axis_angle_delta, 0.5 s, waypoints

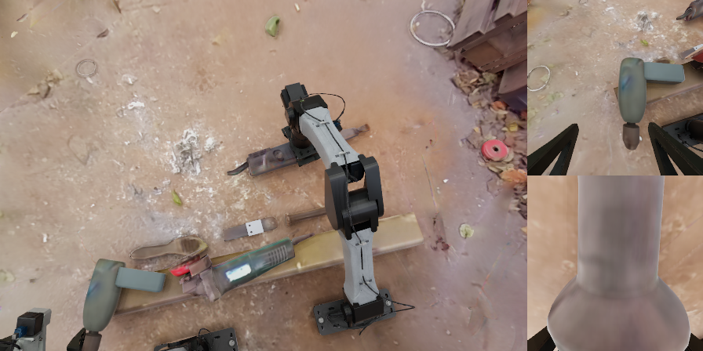R 451 -183 22, 0 -6 -100, -99 -16 1, 76. L 115 415 224, 63 -11 -76, -31 -94 -12, 91. Camera 99 10 949, 31 -7 -95, -23 -97 0

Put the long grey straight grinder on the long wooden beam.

right position: -0.2 0.0 5.0; rotation: -0.03 -0.92 -0.40 0.9; gripper: 3.5
left position: 0.0 0.0 0.0; rotation: -0.06 0.65 0.76 0.1; gripper: 9.2
